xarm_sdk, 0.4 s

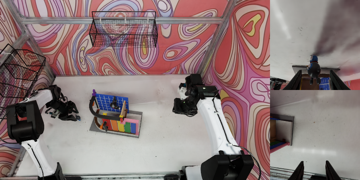R 281 -277 220, 29 18 -94, -2 -98 -19, 35. L 357 300 51, 1 -44 -90, 100 4 -1, 48. Camera -120 -59 872, 64 -1 -77, -1 -100 0
right.set_servo_cartesian([280.6, -277.0, 220.0, -168.5, -16.2, -4.4])
right.set_gripper_position(351)
left.set_servo_cartesian([357.5, 300.4, 50.6, -179.3, 26.2, 92.4])
left.set_gripper_position(477)

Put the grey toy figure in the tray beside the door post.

right.set_servo_cartesian([280.5, -277.0, 220.1, -168.5, -16.1, -4.4])
right.set_gripper_position(360)
left.set_servo_cartesian([354.8, 292.1, 43.1, -178.1, 37.6, 92.5])
left.set_gripper_position(479)
